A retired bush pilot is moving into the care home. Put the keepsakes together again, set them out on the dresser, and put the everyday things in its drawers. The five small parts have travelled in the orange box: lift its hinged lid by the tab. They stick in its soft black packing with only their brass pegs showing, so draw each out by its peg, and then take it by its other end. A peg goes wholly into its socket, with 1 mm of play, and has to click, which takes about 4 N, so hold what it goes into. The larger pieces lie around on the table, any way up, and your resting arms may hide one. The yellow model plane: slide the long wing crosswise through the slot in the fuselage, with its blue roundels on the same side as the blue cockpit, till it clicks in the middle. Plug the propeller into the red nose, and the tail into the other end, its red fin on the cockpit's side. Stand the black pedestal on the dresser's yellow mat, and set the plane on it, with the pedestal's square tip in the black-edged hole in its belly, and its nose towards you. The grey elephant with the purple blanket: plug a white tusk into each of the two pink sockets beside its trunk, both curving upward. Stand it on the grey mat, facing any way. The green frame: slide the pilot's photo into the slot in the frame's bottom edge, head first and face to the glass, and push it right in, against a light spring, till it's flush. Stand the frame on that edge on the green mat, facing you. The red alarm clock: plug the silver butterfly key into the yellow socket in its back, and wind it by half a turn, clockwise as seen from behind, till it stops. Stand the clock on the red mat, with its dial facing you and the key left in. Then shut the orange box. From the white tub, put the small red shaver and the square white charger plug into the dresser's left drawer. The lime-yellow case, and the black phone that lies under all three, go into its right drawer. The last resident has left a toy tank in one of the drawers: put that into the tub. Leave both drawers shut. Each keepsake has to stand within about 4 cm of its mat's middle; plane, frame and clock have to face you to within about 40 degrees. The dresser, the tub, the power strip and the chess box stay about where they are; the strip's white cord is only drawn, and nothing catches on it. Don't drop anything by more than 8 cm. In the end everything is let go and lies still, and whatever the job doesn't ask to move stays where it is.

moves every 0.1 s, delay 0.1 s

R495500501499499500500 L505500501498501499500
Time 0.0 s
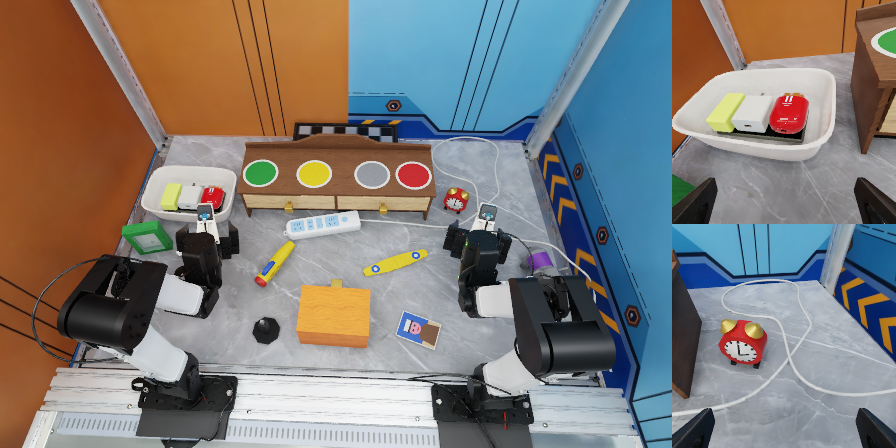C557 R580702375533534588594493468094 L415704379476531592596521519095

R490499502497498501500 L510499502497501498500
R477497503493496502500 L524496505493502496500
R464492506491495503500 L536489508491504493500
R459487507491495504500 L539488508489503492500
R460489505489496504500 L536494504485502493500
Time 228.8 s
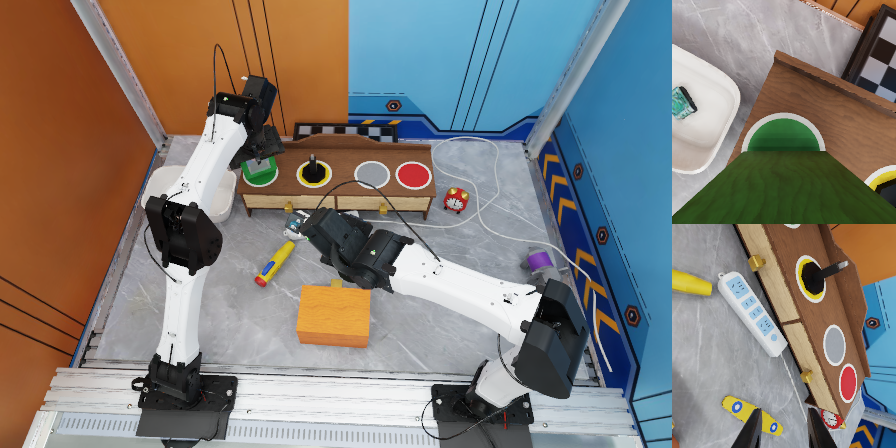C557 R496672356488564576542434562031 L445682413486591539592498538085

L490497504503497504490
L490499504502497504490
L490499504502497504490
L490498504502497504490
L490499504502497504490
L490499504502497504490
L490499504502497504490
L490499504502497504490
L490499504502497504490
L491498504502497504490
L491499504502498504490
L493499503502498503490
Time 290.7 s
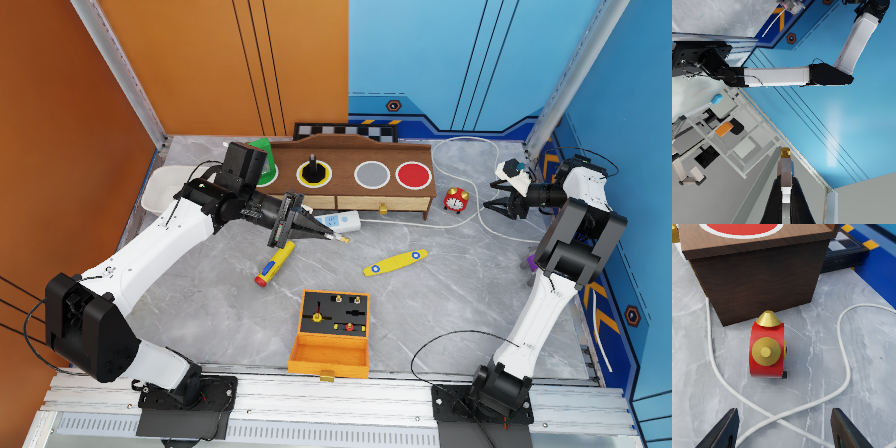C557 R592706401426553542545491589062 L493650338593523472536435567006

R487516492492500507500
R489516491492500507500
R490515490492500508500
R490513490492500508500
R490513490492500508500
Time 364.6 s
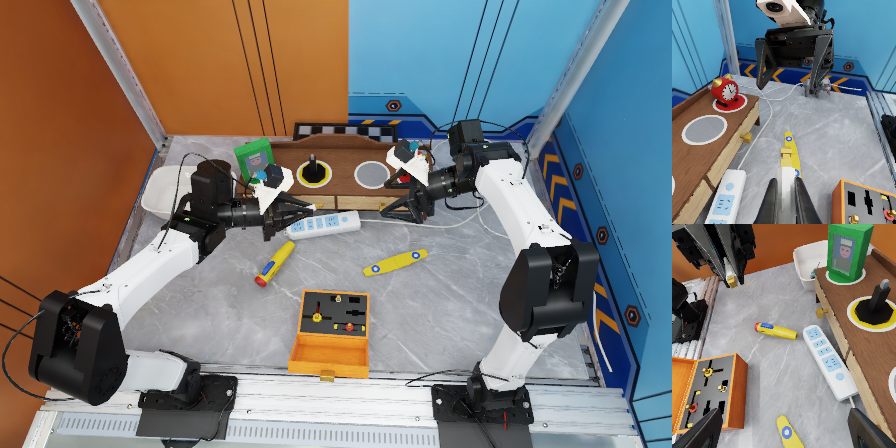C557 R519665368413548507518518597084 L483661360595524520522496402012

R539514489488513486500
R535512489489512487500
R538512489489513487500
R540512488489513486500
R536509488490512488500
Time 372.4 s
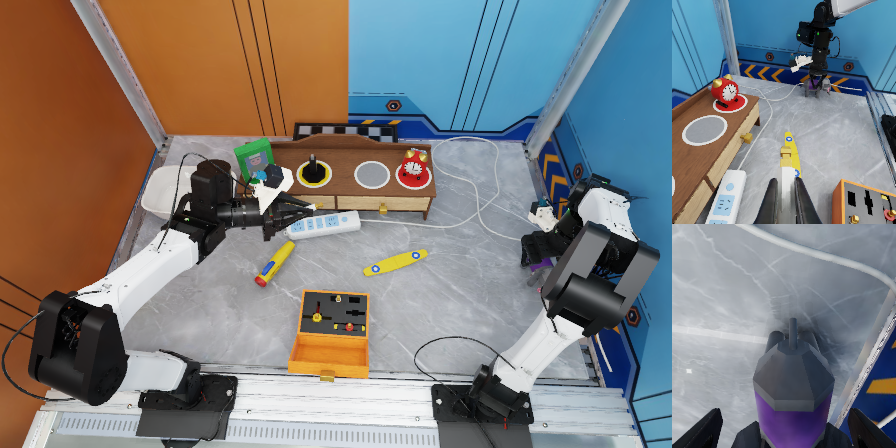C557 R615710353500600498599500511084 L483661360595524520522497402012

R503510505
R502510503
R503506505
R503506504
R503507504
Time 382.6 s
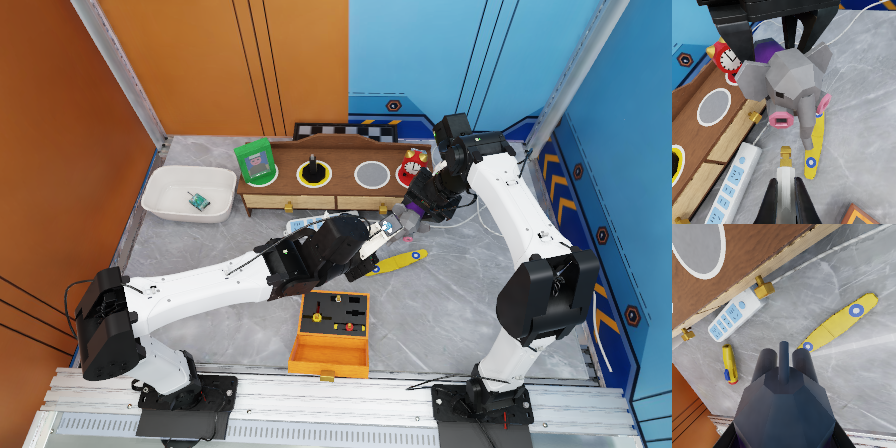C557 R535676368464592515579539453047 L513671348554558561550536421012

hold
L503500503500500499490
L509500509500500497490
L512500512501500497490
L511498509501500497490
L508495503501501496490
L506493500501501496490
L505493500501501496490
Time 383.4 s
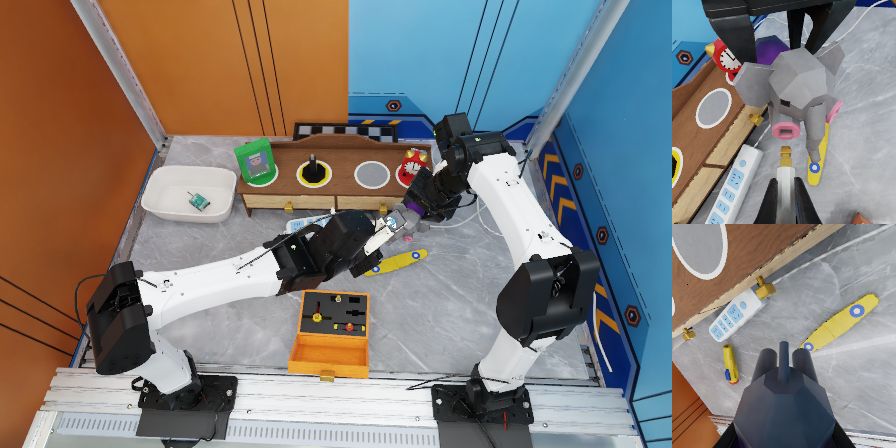C557 R535675368464592516579539453047 L515673351553558562551536422012

L505493500501501496490
L505493500501502497490
L504494499501502497490
L504494499501502497490
L504494499501502497490
L504495499501502497490
L504495499501502497490
L504495499501501497490
L503497498
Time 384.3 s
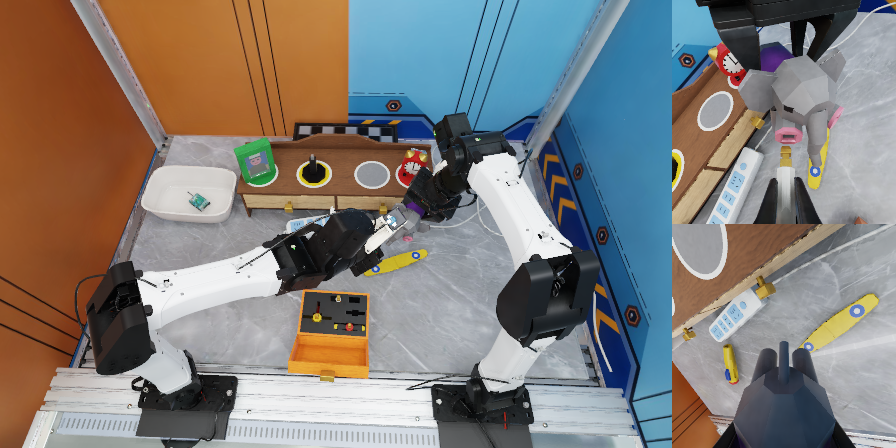C557 R535675368464592516579539453047 L516672352553557562552536423012

L503497498
L503498498
L502498498
L502498498
L502498498
L502498498
L502498497
L502498498
L502498498
L502498498
L502498497
L502498497
L502499498
L502499497
L502499497
L502499497
L502499497
L501499497
L501499497
L502499497
L501499497
L501499497
L502499497
L502499497
L502499497
L502499497
L503499497499501500490
L503499497
L503499498
L502499498
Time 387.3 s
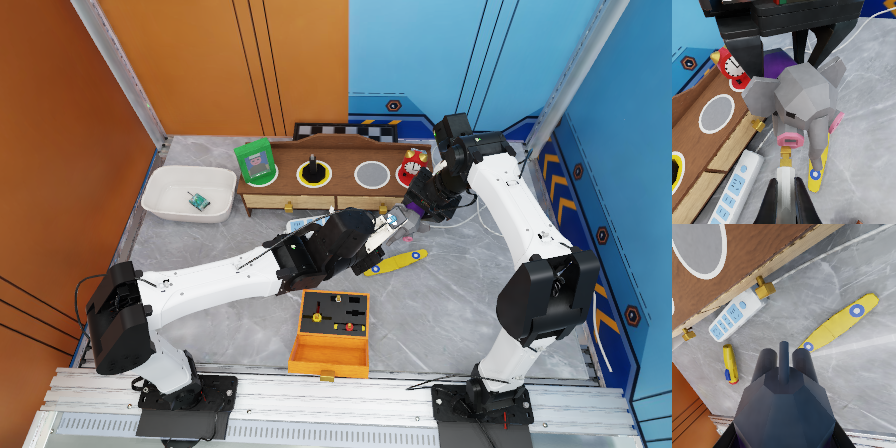C557 R535676368464592516579539453047 L516671352554556563552536423012

L502500498
L502501498
L501502498
L501502498
L501503498
L501503498
L501503498
L501503498
L501502498
L501502498
L501502499
L500503499
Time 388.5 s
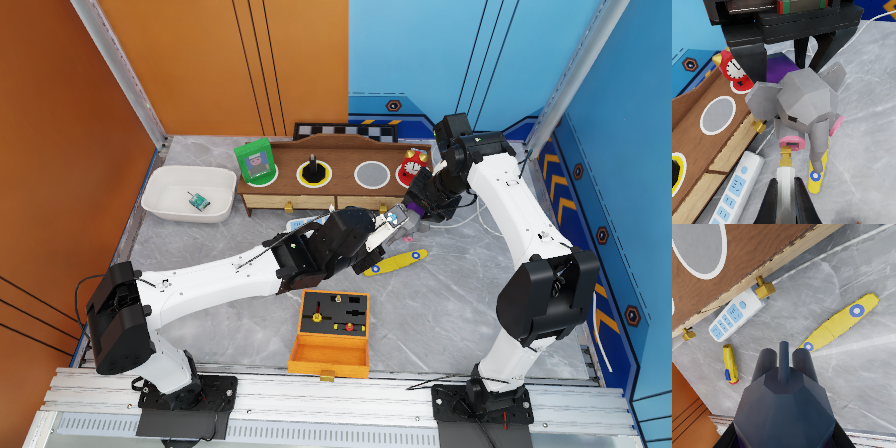C557 R535676368464592516579539453047 L516670352554555563553536423012

L500504499
L500503499
L500503499
L500503499
L500503499
L500503499
L501503499
L501502500
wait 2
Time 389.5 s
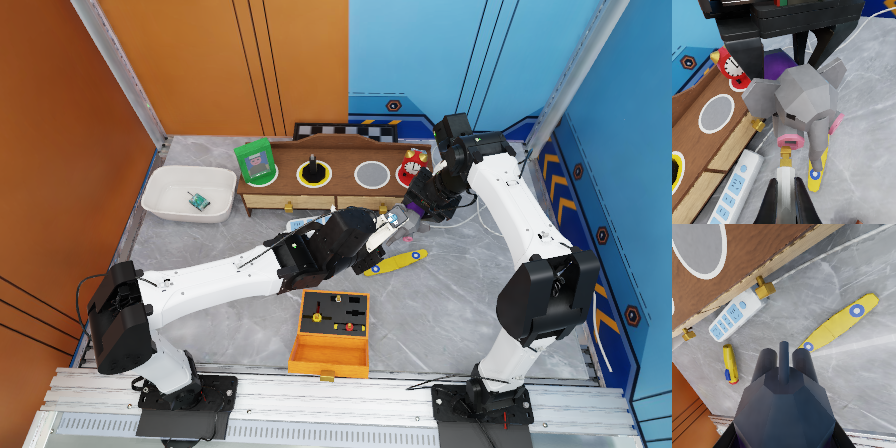C557 R535676368464592516579539453047 L516671352554557563552536423012

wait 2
L500500498
L499500497
L500500497501501499490
L501501497501502499490
L501501497
L501501498
L501501498
L500501498
L500501498
L500502498
L500502498
L500502498
L500502498
L500502498
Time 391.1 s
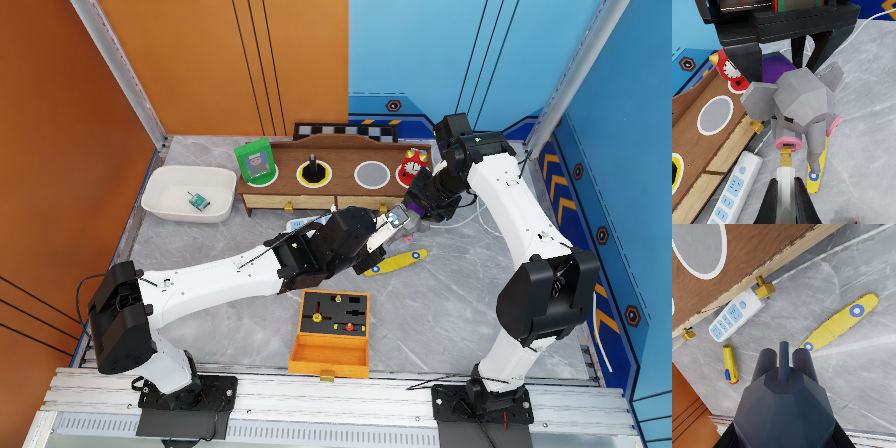C557 R535676368464592516579539453047 L517671352555556562552535422012

L500501498
hold
hold
hold
hold
hold
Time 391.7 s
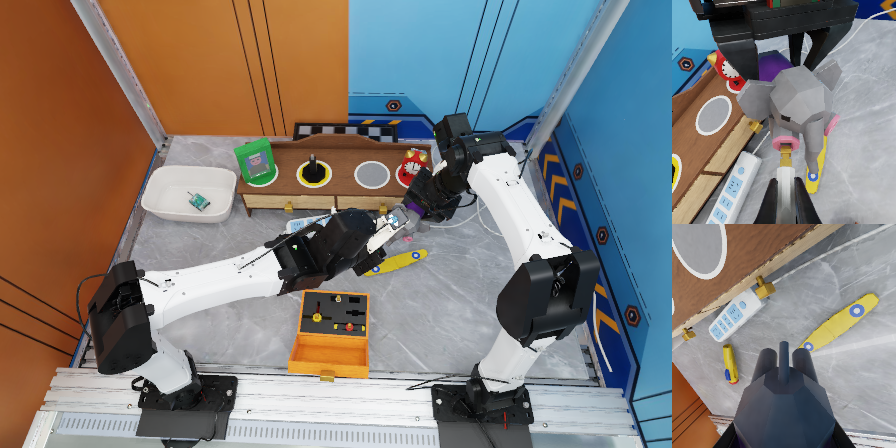C557 R535676368464592516579539453047 L517672351555556562552535422012

L500499500
L501499501
L502498502
L504499504
L506500505
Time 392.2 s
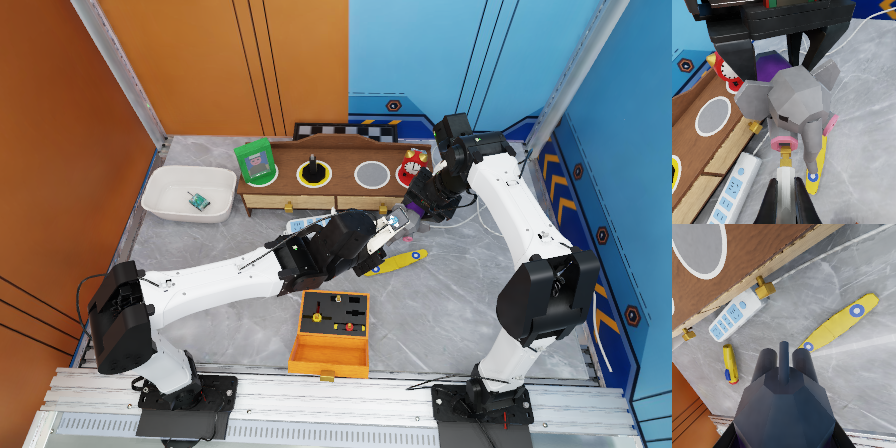C557 R535676368464592516579539453047 L517672351555556562551536422012

R499500499 L507500506
R498500497499499500490 L508500508
R496499495498499501490 L509499508
R494498494498498502490 L510498508500500498490
R492497493497498503490 L510498507
R491497492497498504490 L510497508
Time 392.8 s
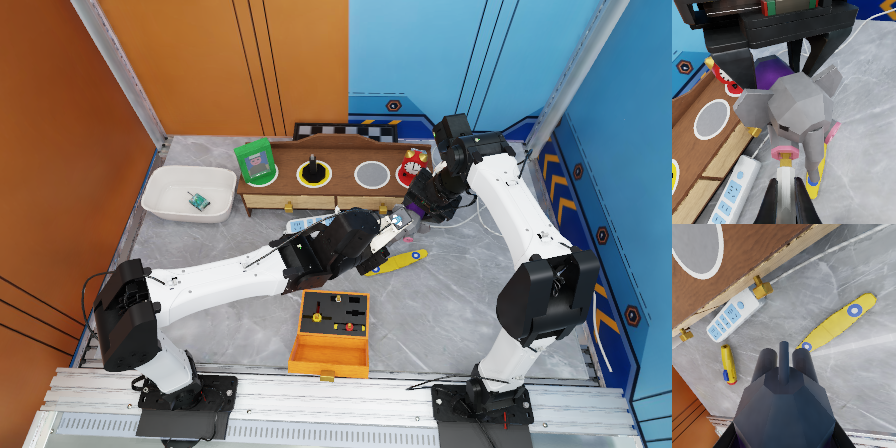C557 R535676368465592515580538453047 L519672352555556562551536422012

R489496490496497505490 L511497508501501497490
R488496489496497505490 L512497508501501497490
R487495488496497506490 L511496507501501497490
R486495487495497506490 L512496508501501496490
R486495487495497506490 L512496508501501496490
R485495487495497506490 L512496508501501496490
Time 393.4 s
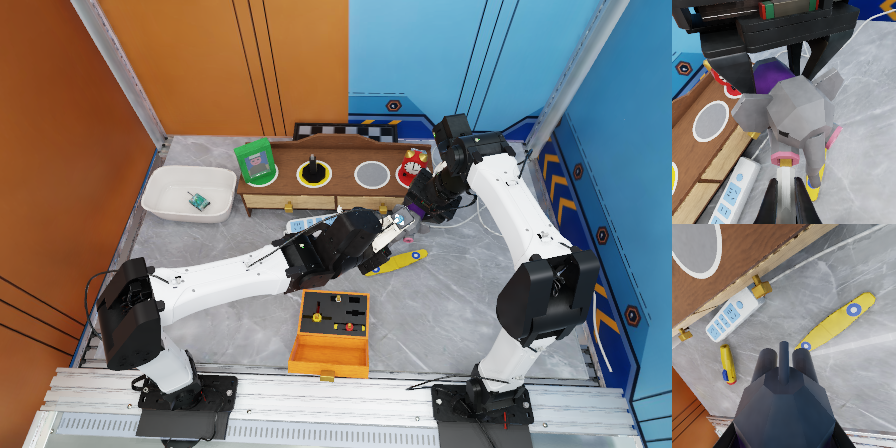C557 R535676368465592515580538453047 L520672353555556562551536422012

R485495487495497507490 L512495508501501496490
R485495487495496507490 L511495508501501496490
R485495487495496507490 L511495507501501496490
R485495487495496507490 L511495507501501496490
R485495487495497507490 L511495507501501496490
R485495487495497507490 L511495507501501496490
R485495488496497507490 L511495507501501496490
R487495489496497506490 L509495506501501497490
R486495489496497507490 L509495506501501497490
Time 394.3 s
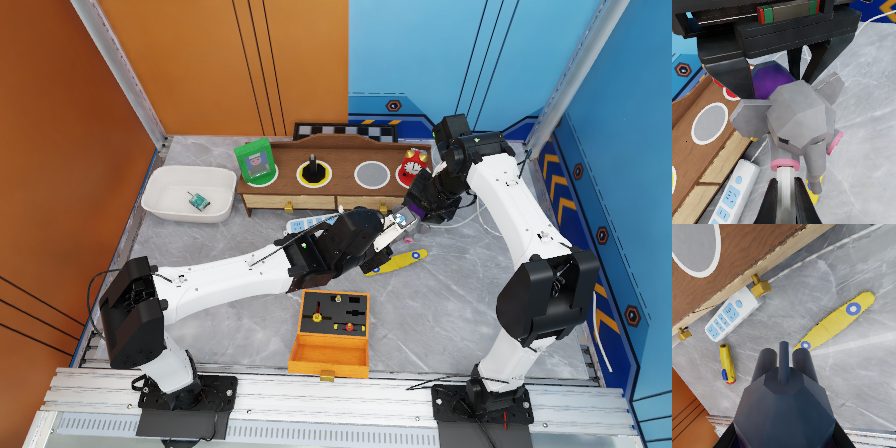C557 R535676368465592515580538453047 L521673353556555562551536422012

R486495489496497507490 L509495506501501497490
R486495489496497507490 L509495505500501497490
R485495489496497507490 L508494505500501496490
R485495489496497507490 L508495505500501496490
R486495489496497506490 L507495504500501497490
R487496490496497506490 L506496503
R491497493497498504490 L503498502500500499523
R495499496498499502490 L500499500500500500523
R498500498499499501490 L500500500500500500519
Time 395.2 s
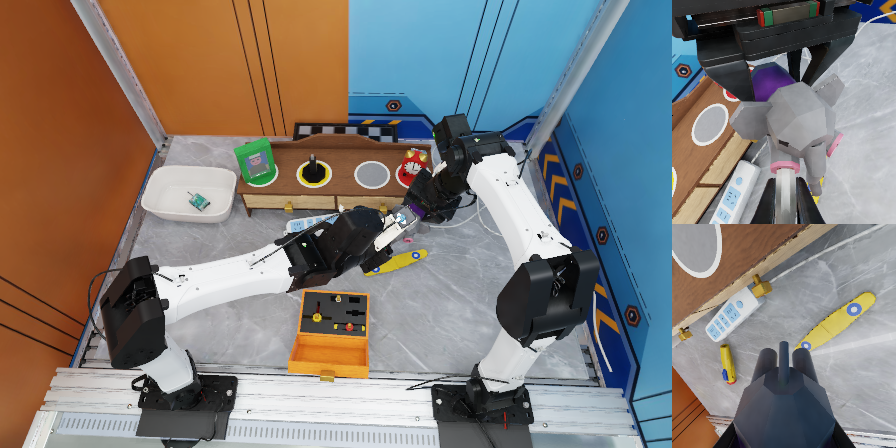C557 R535676367464592514580538453047 L521672353556555562551536422023

R502500502501501500490 L498502499
R501500502 L494498495
R501500502 L489494491
R501500502 L480489481498498501500
R502500503 L471484473496497500500
R503500503 L460488470491493499500
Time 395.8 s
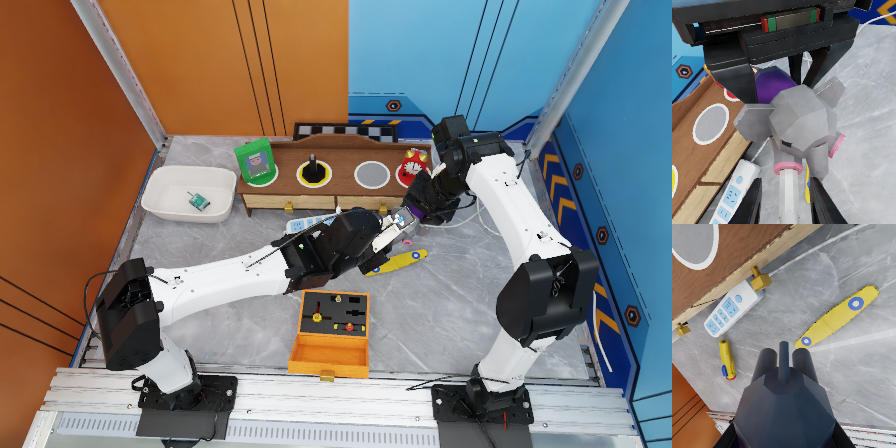C557 R534676366463592513580538453047 L520671351557554561551536421033

R503499503 L452497472486489499500
R503499503 L457508480486488501500
R503500503 L454515488485485502500
R503500503 L450516494485482502500
R503500503 L455514497488484502500
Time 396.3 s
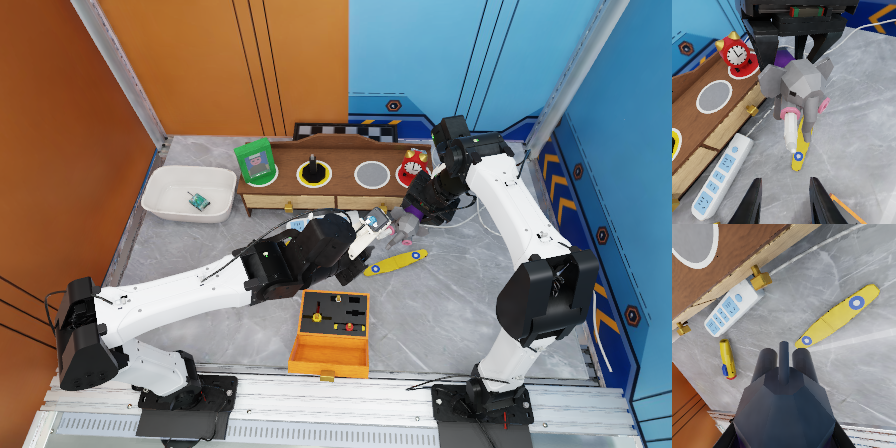C557 R534676366463592513580538453047 L509666343556557559557524422033

R503500503 L461507514495485504500
R503500503501502498490 L467505530501487506500
R503500503 L471505537503489507500
R505504500499506497490 L479503542507492509500
R506509497497510495490 L489500545511496510500
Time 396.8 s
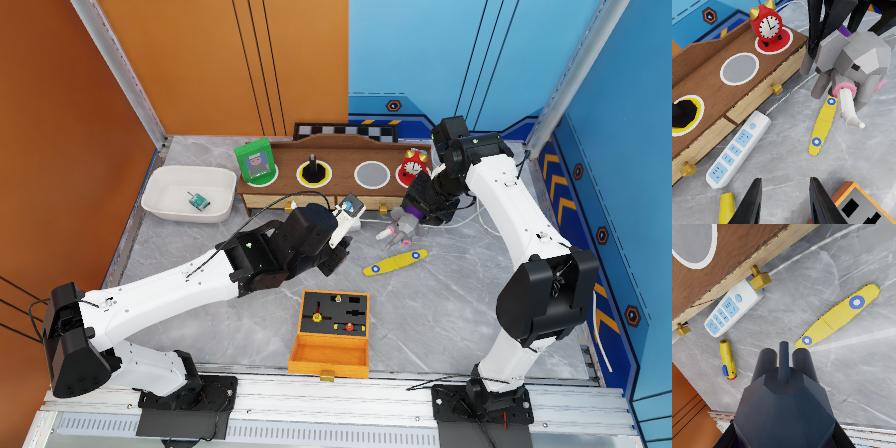C557 R534677366463592513579538452047 L498668350546562564568521430033

R507511496497511494490 L495496540512498509500
R509516493495516492490 L496492530510499506500
R511519492495521490490 L496489520508499504500
R512523489493525489490 L495490513506498503500
R513524489493527488490 L495492510504498502500
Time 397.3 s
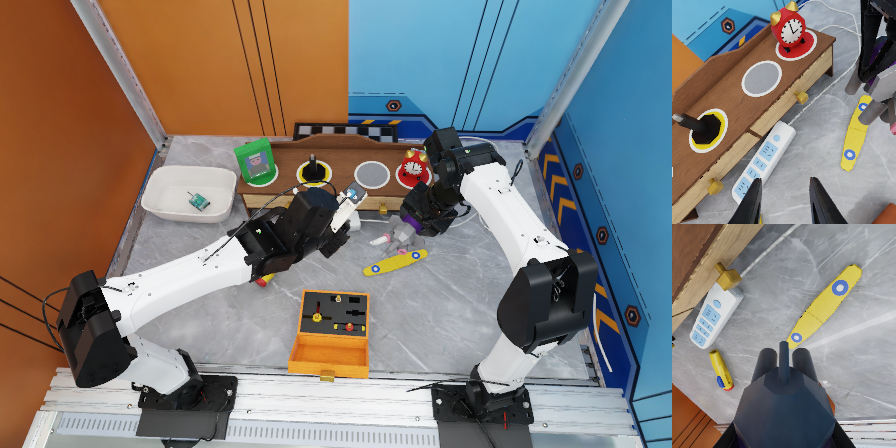C557 R534681362468594510574531440047 L498669361542559569567531432033

R514525490493528488490 L494496507502497503500
R515526490494528487490 L493497507501497502500
R515526488494529487490 L493498506501496502500
R515526487494529487490 L493499506501496502500
R516527486495529486490 L493498505501496502500
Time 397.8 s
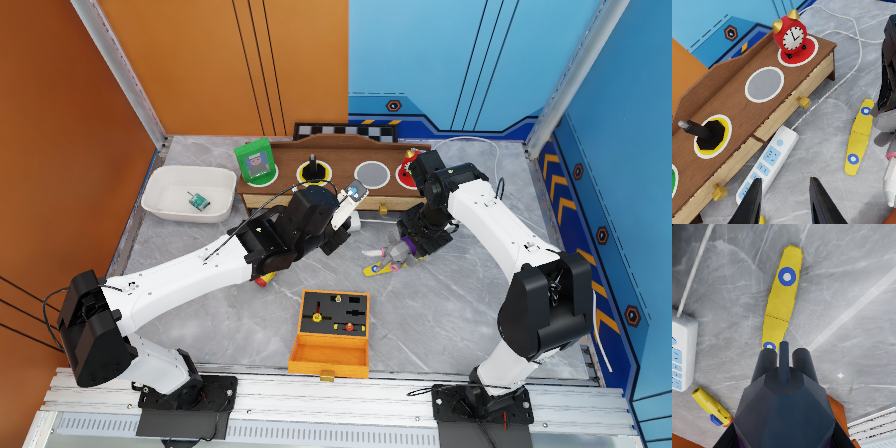C557 R535691355481598504556514418047 L498668362543557570566533432033

R516527486495529486490 L493499505501496502500
R516527487496527486490 L493499505500496502500
R516525490497523488490 L493499505500497502500
R515521493498519489490 L493499505500497502500
R514518498499513491490 L493499505500497502500
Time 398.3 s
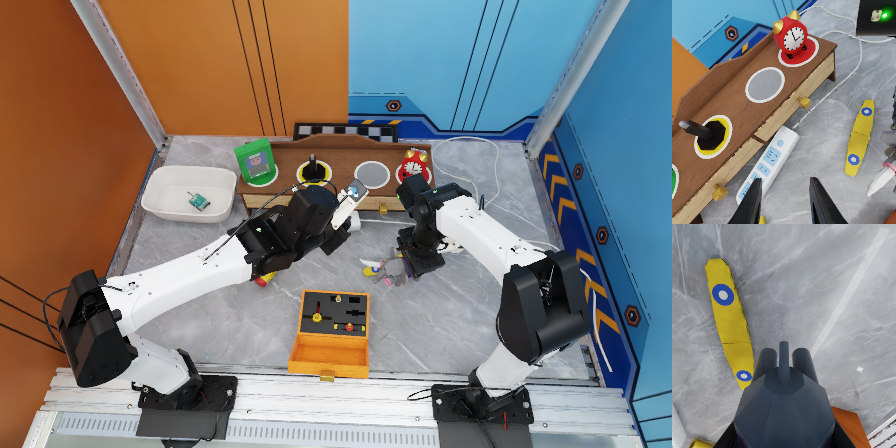C557 R537703347493600498528500404047 L498668362543557570566533433033

R512516500500509492490 L493499505500497502500
R511516501500505493490 L493499504500497502500
R511517500500504492490 L494500503500497502500
R511516500499503493490 L494501502500497503500
R511516500499502492490 L494501502500497503500
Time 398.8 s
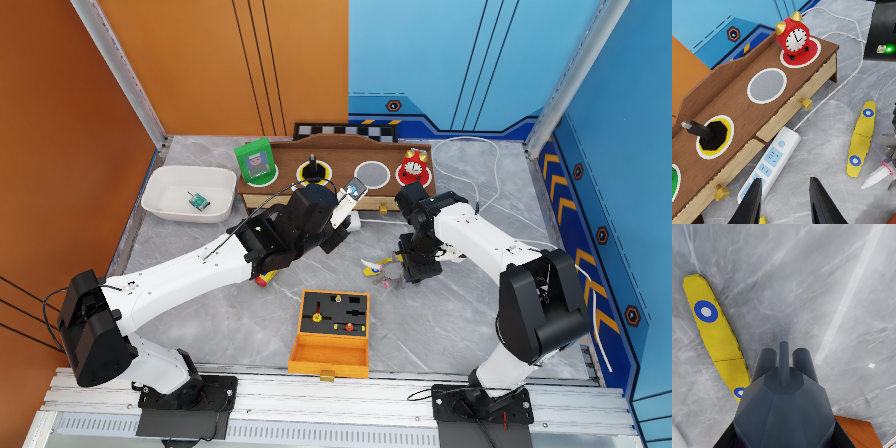C557 R537707346494600499519500402047 L498667363543557571566533433033

R511516500499501493490 L494501502500497503500
R512517500498501492490 L495501502500498502500
R512515499498501492490 L495501502500498502500
R512512500498501492490 L495502501
R512511499498501492490 L495502501
